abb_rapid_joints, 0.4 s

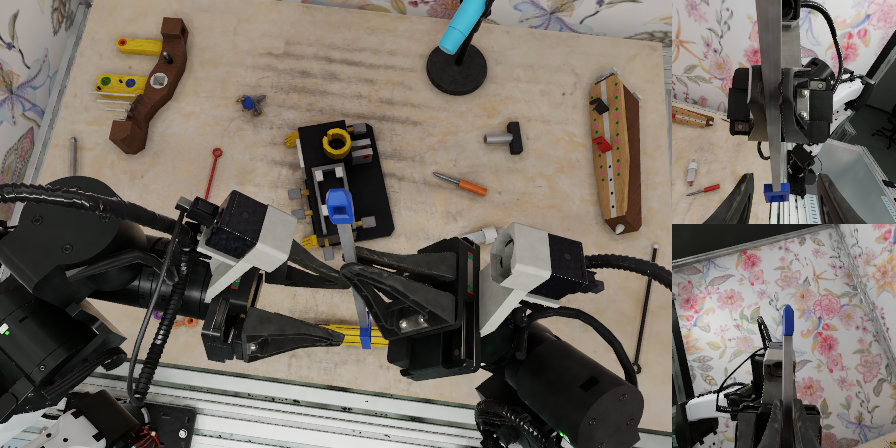R joints 42 71 45 63 -28 42, 213 -6 448, 21 82 53, 95 -4 -31, 7. L joints -32 67 66 -10 60 -11, 186 9 391, -6 -99 -9, -94 2 34, 45. Camera 159 1 764, 25 4 -97, 13 -99 -1
T_ROB_R: MoveAbsJ [41.5,70.8,44.8,63.3,-28.2,41.7], vmax, fine, tool0;
T_ROB_R: g_MoveTo 6.8;
T_ROB_L: MoveAbsJ [-32.3,66.5,66.2,-9.9,60.3,-11.1], vmax, fine, tool0;
T_ROB_L: g_MoveTo 44.8;

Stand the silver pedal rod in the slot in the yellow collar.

T_ROB_R: g_MoveTo 0.0;
T_ROB_L: MoveAbsJ [-34.9,67.7,66.4,-7.0,55.6,-12.2], vmax, fine, tool0;
T_ROB_L: g_MoveTo 44.4;
